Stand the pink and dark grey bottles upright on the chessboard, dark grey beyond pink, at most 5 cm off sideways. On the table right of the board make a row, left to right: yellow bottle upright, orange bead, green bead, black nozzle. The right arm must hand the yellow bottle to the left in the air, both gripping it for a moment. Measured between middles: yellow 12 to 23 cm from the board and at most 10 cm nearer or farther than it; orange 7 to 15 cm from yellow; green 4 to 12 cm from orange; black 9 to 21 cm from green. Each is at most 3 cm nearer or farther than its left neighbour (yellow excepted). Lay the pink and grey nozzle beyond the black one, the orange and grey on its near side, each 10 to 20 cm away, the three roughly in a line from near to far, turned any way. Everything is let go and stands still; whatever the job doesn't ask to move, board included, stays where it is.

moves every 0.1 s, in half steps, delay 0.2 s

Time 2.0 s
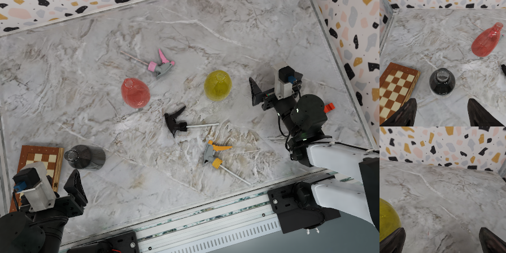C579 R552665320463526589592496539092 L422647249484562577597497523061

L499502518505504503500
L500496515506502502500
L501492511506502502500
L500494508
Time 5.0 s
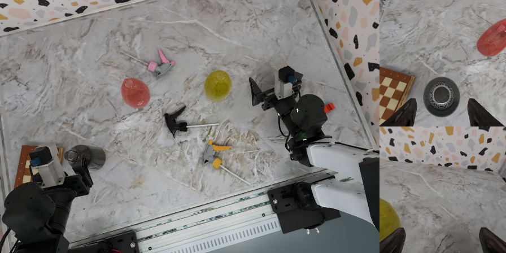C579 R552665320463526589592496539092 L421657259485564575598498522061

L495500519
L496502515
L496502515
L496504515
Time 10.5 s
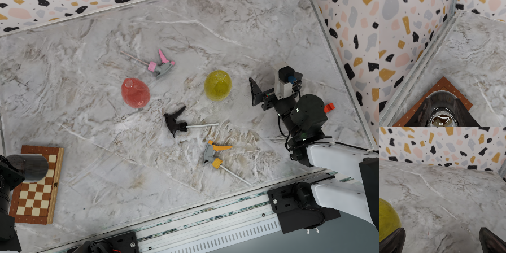C579 R552665320463526589592496539092 L378652256450563559575498566029

L493502502
L494502500
L494504500
L496504499
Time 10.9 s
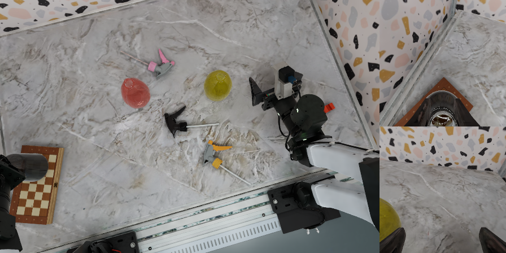C579 R552665320463526589592496539092 L378653257449563559575498566029

L496504499
L496504499
L496504499
L496504499
L496504499
L496504501
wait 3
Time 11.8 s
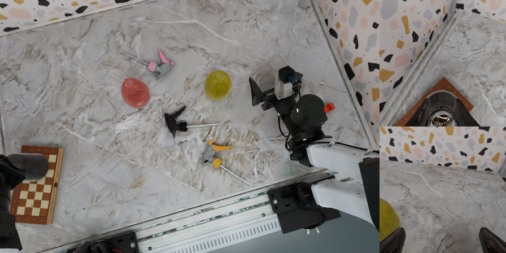C579 R552665320463526589592496539092 L377653257450563559575498566029

hold
L498498499501498502528
L498498499501498502528
L501500498500498500518
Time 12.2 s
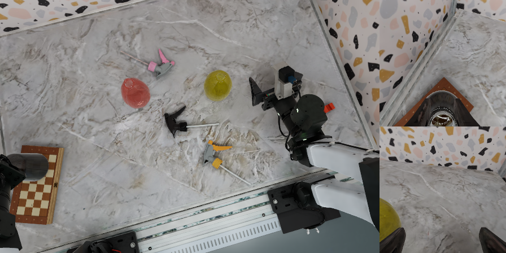C579 R552665320463526589592496539092 L377653257449563559575498566034

hold
L502502499
L502502499
L511480490
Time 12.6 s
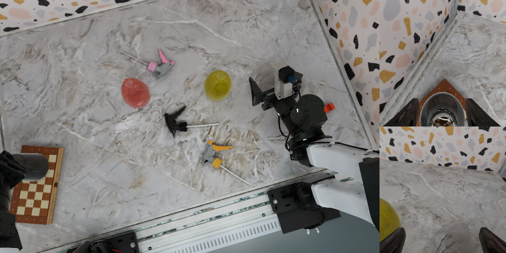C579 R552665320463526589592496539092 L377653257448562559574498567056

L519458482
L543422478498506499500
L563390480501512502500
L583420500500520500500
L593470517495526497500
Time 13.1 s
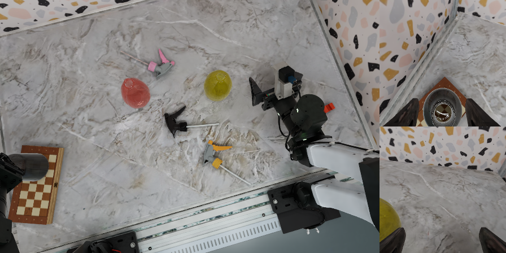C579 R552665320463526589592496539092 L379646255448561559574498567056

L594516527488528491500
L566524518488518493500
L561520520491518495500
L563520527493520496500
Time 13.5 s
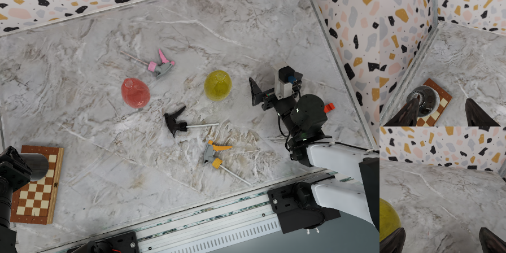C579 R552665320463526589592496539092 L392638260457559568583498555056

L577524537494526498500
L559522528494520498500
L556520530496518499500
L559514536498520499500
